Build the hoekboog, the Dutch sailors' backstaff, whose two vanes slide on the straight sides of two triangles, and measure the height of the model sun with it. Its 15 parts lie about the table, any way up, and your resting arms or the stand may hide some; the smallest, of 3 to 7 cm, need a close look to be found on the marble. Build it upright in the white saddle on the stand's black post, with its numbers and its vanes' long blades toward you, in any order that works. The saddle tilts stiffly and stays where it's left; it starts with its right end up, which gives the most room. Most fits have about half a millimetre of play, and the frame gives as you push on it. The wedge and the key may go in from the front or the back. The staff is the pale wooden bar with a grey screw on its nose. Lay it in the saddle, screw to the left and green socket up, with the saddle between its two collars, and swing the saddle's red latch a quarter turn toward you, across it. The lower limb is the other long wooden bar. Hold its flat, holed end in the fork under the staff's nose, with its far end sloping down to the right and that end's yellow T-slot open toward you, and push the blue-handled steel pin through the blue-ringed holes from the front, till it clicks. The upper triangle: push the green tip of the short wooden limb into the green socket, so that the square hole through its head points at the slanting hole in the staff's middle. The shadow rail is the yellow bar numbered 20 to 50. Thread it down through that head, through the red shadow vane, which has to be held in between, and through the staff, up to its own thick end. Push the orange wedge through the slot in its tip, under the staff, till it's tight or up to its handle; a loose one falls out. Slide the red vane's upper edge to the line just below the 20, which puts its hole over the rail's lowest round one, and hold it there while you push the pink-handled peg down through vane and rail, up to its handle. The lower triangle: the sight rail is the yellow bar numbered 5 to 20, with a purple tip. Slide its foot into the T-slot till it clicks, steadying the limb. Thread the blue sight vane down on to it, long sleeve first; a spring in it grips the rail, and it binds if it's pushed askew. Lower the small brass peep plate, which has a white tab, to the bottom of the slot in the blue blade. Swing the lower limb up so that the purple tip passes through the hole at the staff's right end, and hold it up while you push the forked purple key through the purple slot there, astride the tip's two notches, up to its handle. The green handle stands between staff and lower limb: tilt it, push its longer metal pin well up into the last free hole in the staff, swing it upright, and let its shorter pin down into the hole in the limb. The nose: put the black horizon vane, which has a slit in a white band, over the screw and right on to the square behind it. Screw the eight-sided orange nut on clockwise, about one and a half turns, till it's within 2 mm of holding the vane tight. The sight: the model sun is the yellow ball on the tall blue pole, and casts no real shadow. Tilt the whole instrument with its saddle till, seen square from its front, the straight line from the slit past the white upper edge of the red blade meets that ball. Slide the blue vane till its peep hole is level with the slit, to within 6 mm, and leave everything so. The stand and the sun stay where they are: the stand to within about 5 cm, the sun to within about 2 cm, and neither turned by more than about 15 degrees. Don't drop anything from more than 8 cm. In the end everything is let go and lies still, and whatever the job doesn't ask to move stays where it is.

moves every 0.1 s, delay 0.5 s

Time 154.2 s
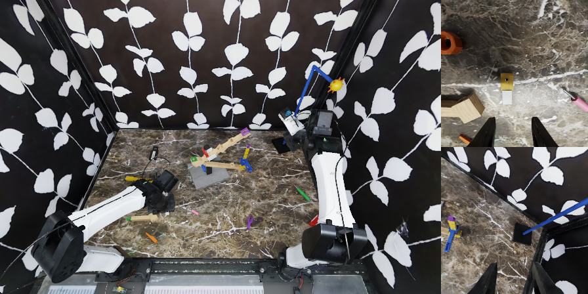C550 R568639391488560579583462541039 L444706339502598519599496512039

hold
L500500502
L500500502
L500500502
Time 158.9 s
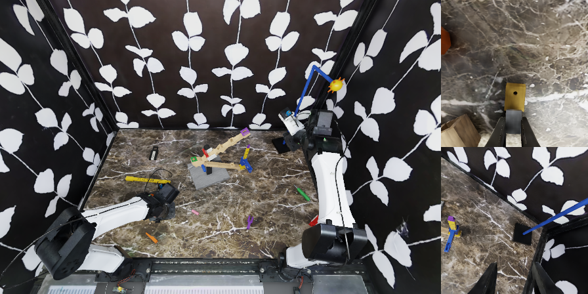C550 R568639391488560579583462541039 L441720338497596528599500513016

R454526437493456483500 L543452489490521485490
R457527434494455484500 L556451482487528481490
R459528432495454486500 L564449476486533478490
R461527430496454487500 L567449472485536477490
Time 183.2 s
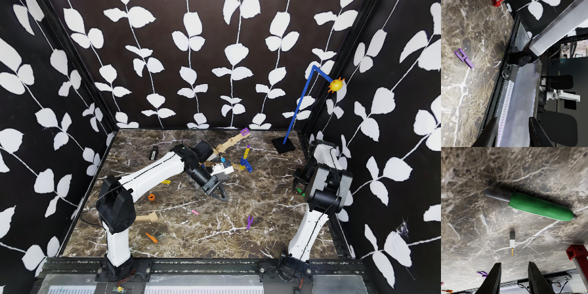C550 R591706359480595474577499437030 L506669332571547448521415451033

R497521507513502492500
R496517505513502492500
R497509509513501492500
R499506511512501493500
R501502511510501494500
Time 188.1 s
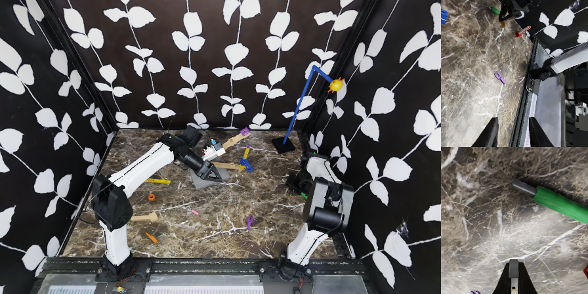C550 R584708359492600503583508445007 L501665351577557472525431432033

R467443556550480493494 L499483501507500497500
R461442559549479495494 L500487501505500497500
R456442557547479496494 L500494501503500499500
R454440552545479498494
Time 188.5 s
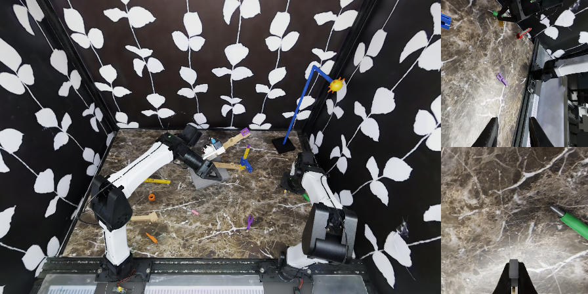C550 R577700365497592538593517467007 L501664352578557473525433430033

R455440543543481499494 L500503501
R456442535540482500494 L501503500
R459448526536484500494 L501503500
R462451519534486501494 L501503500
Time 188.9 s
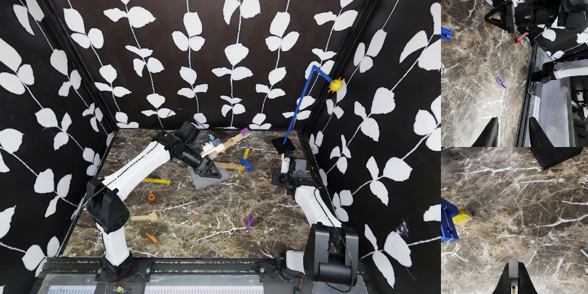C550 R565692375489573568598520494007 L501659352579556476523437426033

R470464514528489501494 L501503500
R477476510523492501494 L501503500
R487489508515496500494 L501503500
R493496506510498500494 L501503500
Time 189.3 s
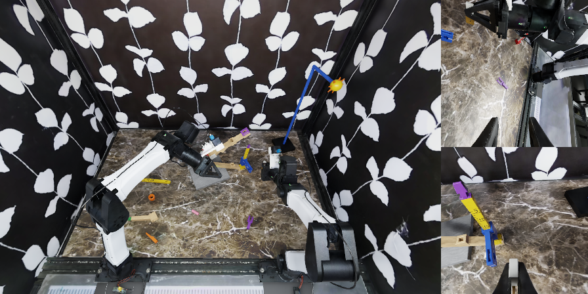C550 R550684384474549583596518520007 L501659352580556477522438425033

R497489507509499500494 L501503500
R499482508510500500494 L500503500
R499477509511500500494 L500502500
R499477508510500500494 L500502500
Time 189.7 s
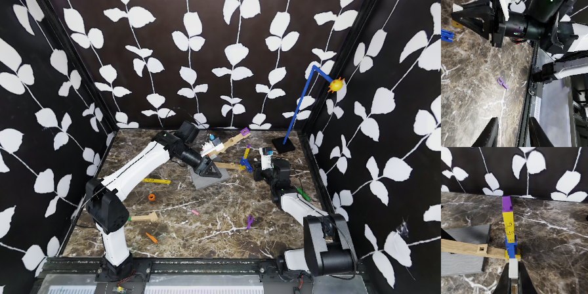C550 R541683386463536586593515533007 L501659352579556477522438425033

R500479508510500500494 L500502500
R500480508509500500494 L500502500
R500481507508500500494 L500502500
R500486505506500500494 L500502500
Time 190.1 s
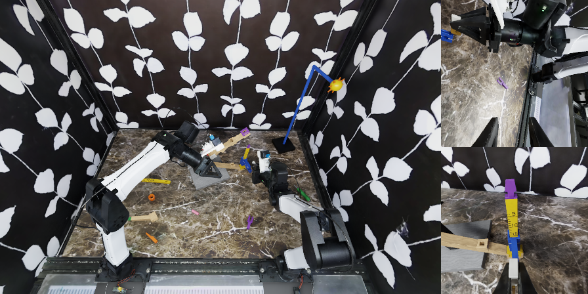C550 R539687385463536585593515534007 L501659352579556477522438425033

R500489504504500500494
R500492503503500500494
R501494503
R501495502
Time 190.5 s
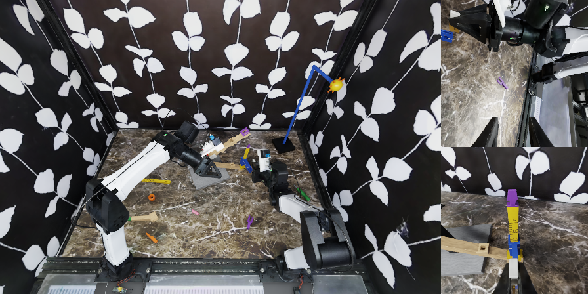C550 R539684386462533587593513535007 L501659352579556477523438425033

R501496502
R501498501
hold
hold
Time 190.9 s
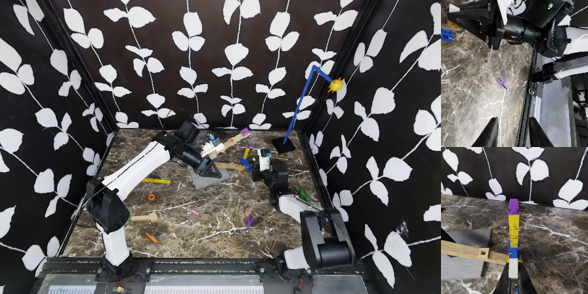C550 R539682387462530588593512536007 L501659352579556477523438425033

hold
R499503501500499501494
R498506502500498501494
R498509503501497501494
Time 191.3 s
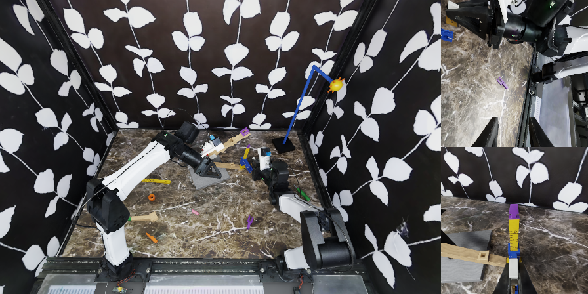C550 R539681387462528588593511536007 L501659352579556477523438425033

R498512504500497501494
R499512504501497502494
R499511503501497502494
R499510502501497502494
R499509500
R499507499
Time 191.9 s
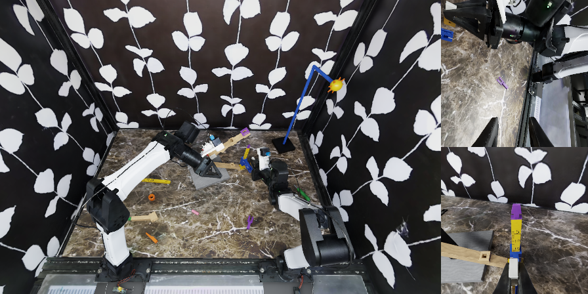C550 R538682388460528587592512538007 L501659352579556477523437425033

R500507498
R501507498
R501509497
R501510497
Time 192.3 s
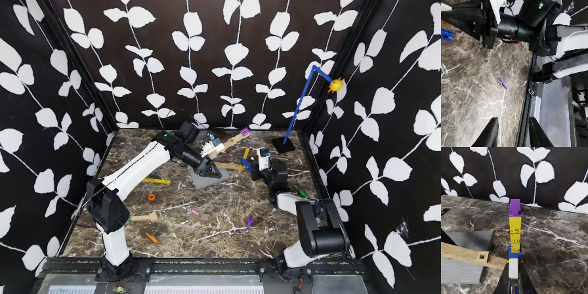C550 R538684390457526587590512541007 L501659352579556477523437425033

R501509497
R501508497
R501506498
R501503499
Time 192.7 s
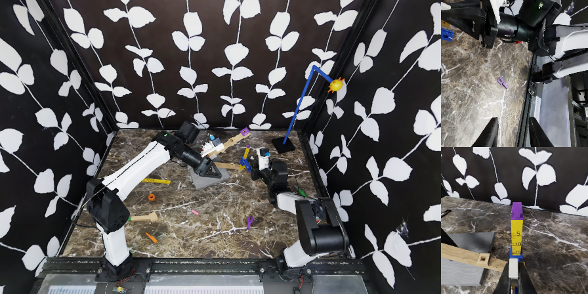C550 R537684390456524587590512542007 L501659352579556477523437425033

R500502499
hold
hold
hold
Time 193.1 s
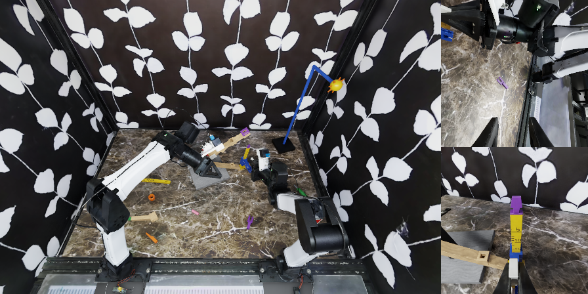C550 R538685389456525586590513542007 L501659352579556477523437425033

hold
R500501500
R501502500
R501502500
R501503501
R501502501
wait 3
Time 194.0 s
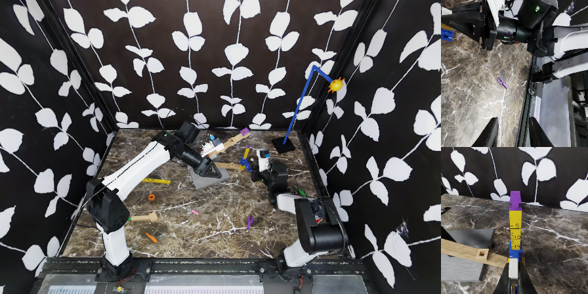C550 R538686389456526586590513542007 L501659352579556477523437425033

hold
hold
hold
R500502500
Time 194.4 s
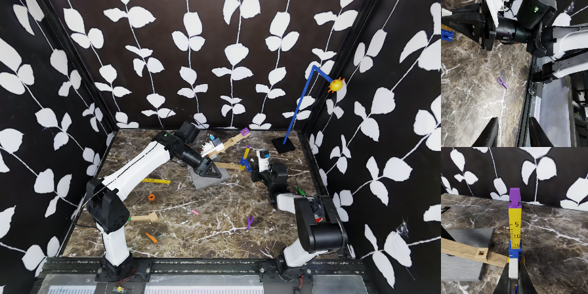C550 R538687389456526586590513542007 L501659352579556477523437425033

R501503500
R500504500
R500504500
R499504500
R499504500
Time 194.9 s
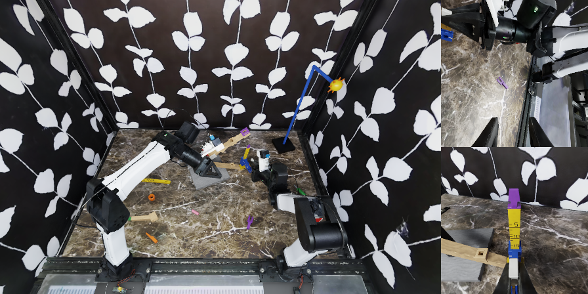C550 R538687389456526586590513542007 L501659352579556477523437425033

R499504500
R499503500
R499502500
R498503500
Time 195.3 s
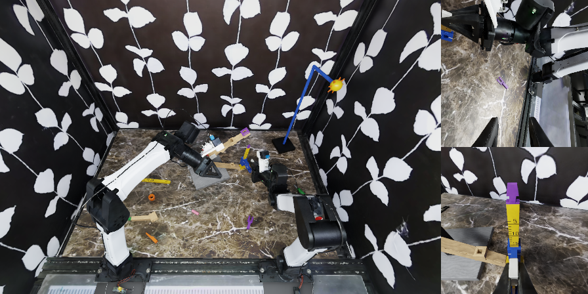C550 R538688389456526586590513541007 L501659352579556477523437425033

R498503500
R498504500
R499503500
R499503500
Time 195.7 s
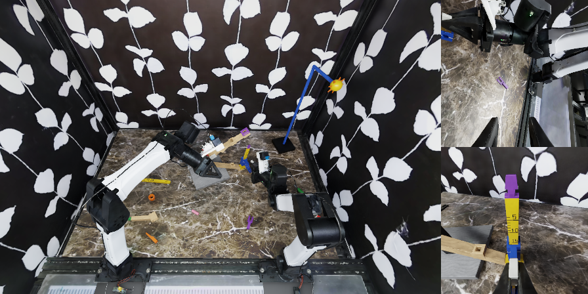C550 R538690389456526586590513541007 L501659352579556477523437425033

R499502500
hold
hold
hold
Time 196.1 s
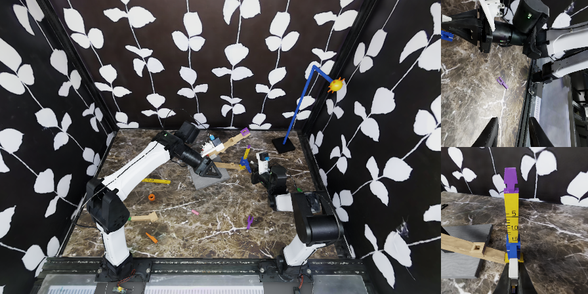C550 R538691389456526586590513541007 L501659352579556477523437425033

hold
R500501500500500500519
R501501500500501500519
R501501500500501500514
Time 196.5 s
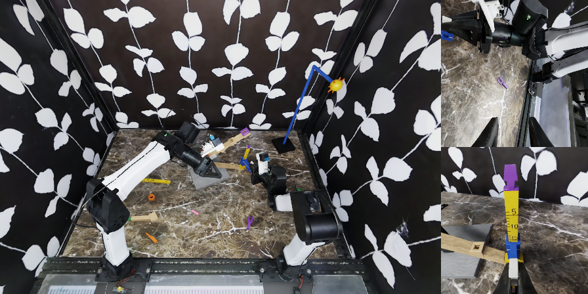C550 R538692389456526586590513541007 L501659352579556477523437425033

hold
hold
hold
hold
hold
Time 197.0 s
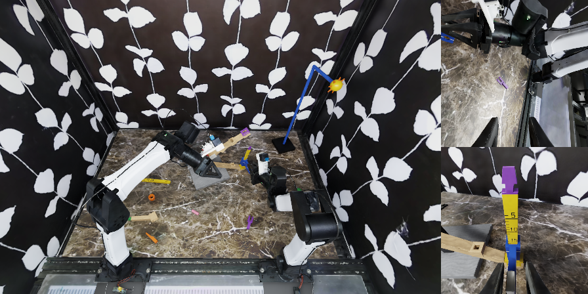C550 R538692389456526586590513541025 L501659352579556477523437425033

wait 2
R500501497
R501501494499499500500
R506501486497500500500
R512498479497501500500
R517500469494507499507
R521503463491513498507
R518512455487520496507
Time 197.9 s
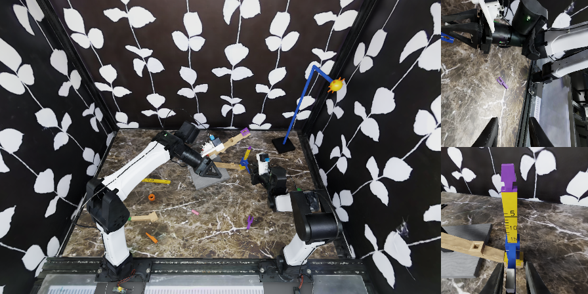C550 R539693389457526586590514541025 L501659352579556477523437425033

R517522449483525495500
R511527445481527494500
R513529444480529493500
R514527445482530493500
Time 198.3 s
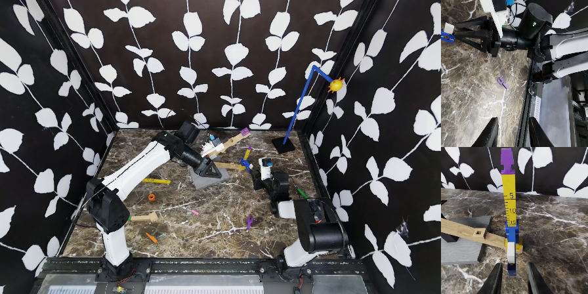C550 R542694381460529587592515537029 L501659352579556477523437425033

R517526445483530493500
R517524447485529493500
R516520450487527494500
R513512457490524495500
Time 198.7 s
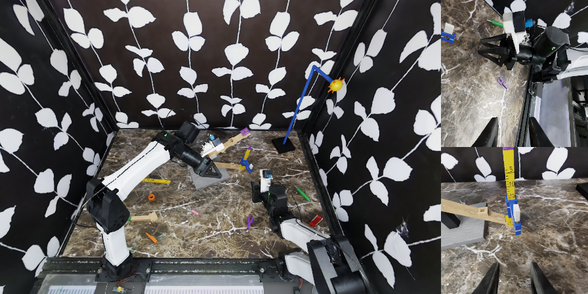C550 R541695365476539589597515519034 L501659352579556477523437425033

R510502464493522497500
R510500469494521498500
R511502471494519497500
R513503471494518497500
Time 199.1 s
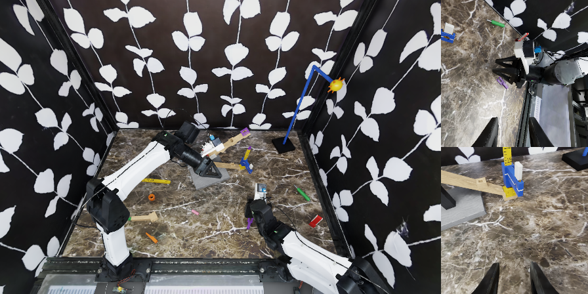C550 R537701348493552585599513501034 L501659352579556477523437425033

R513502471494518497500
R510500470494518496500
R509499469494518495500
R508499470494516494500
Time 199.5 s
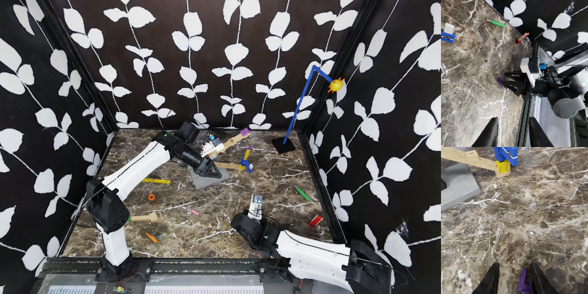C550 R533704336503561579598512486034 L501659352579556477523437425033

R508500470494514494500
R506499477495509494500
R504497483496504493500
R507494491498503493500
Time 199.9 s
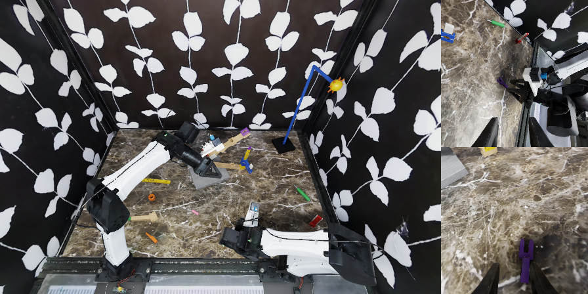C550 R531707327513568572596509474034 L501659352579556477523437425033

R510493495499502493500
R512493497499501493500
R512493498499500493500
R512493498499500493500
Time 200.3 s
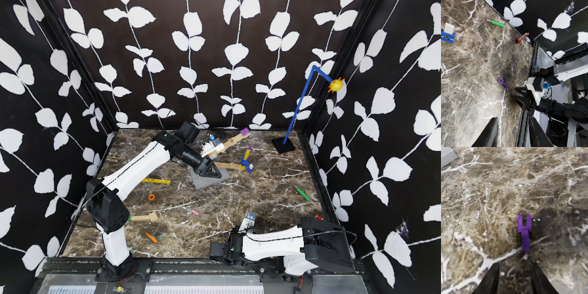C550 R527710319520571567593507465034 L501659352579556477523437425033

R512492498499500493500
R511493499499500493500
R509494499499500494500
R508495499500500496500
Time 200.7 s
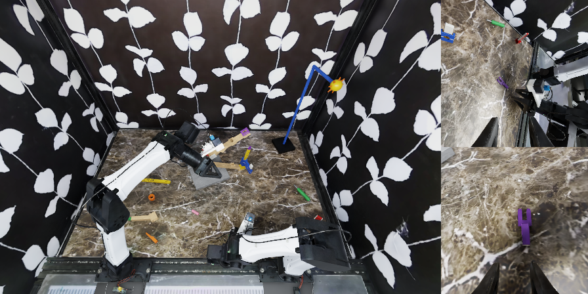C550 R527710317521572566593507463034 L501659352579556477523437425033

R506497500500500497500
R503498500
hold
hold
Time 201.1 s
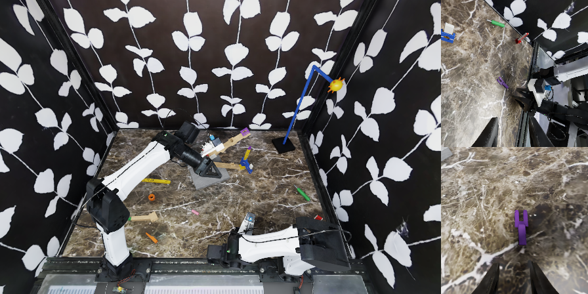C550 R528709317523572566593504463034 L501659352579556477523437425033

hold
hold
R495505505500497502500
R490510510500495504500
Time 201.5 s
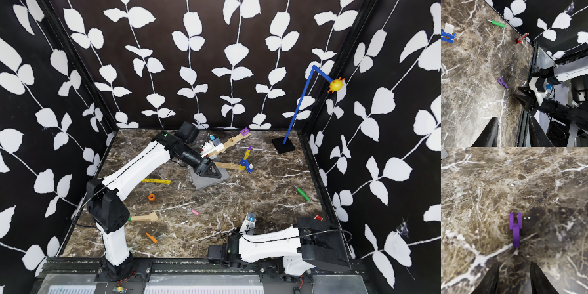C550 R530708317526571565593500463034 L501659352579556477523437425033

R493517516500495504500
R499520520500495503500
R500518519501496502500
R499514517502496502500
R498512514502497501500
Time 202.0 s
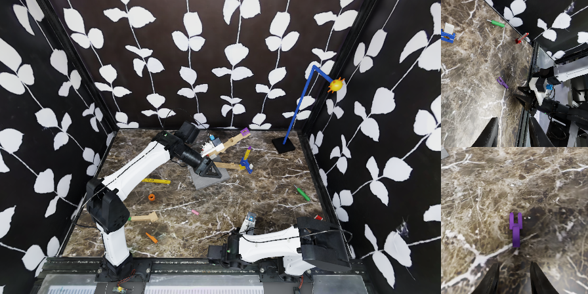C550 R529708317525571565593501464034 L501659352579556477523437425033

R502511512
R503509511
R503507508
R503506507502500499500
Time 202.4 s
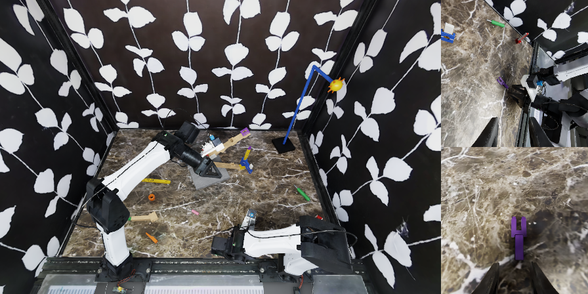C550 R530713322523573564594502465034 L501659352579556477523437425033

R505505506
R508506506502502498500
R509506505501502497500
R506505504
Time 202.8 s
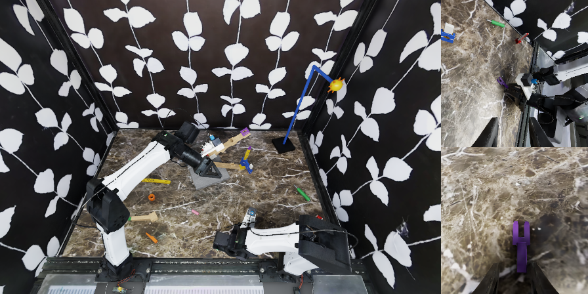C550 R531716324522573564594502466034 L501659352579556477523437425033

R505505503
R504504503
R504504503
R504504503
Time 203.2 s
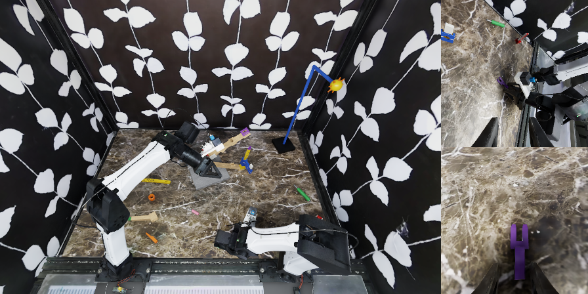C550 R532717325522573564594502465034 L501659352579556477523437425033

R503504503
R503503502
R501501502
R501500502
hold
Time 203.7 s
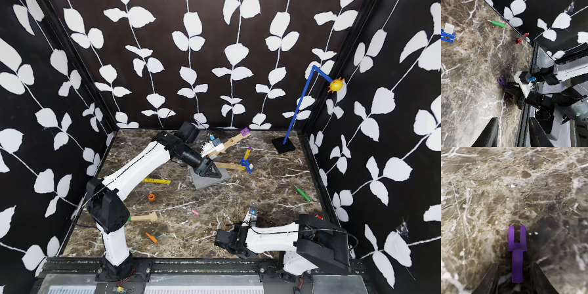C550 R533717325523573564593502464034 L501659352579556477523437425033

R501500501501500500466
R500500500500500500466
R500500500500500500487
R500500499500500500490
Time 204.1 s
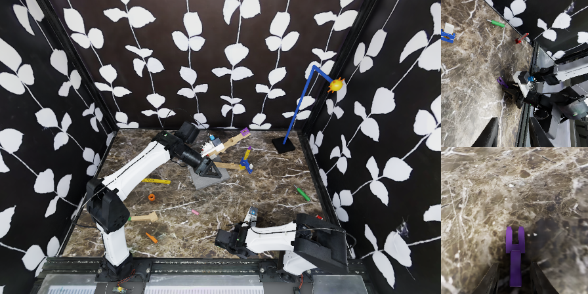C550 R533718326524573564593501464034 L501659352579556477523437425033

R500500499500500500490
R500500500500500500490
hold
hold
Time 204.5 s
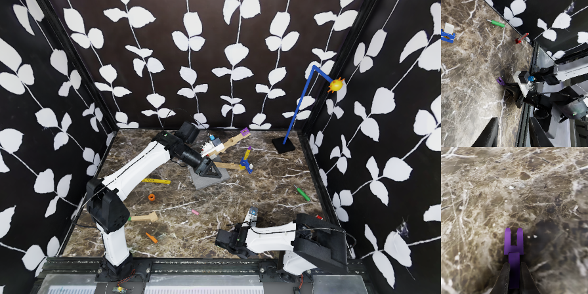C550 R534718326524572565593501464011 L501659352579556477523437425033

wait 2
R503496498499500498490
R507491497498500495490 L499500500
R507482496496499495490
R504474496495498496490
R497471499491496502490 L502505503507501502500
R494474500485495504490 L504510507515503503500
R494479505480492508490 L511520509525506506505
R491483509478489512490 L517526509533510508505
R493480514481486516490 L523528506538512510500
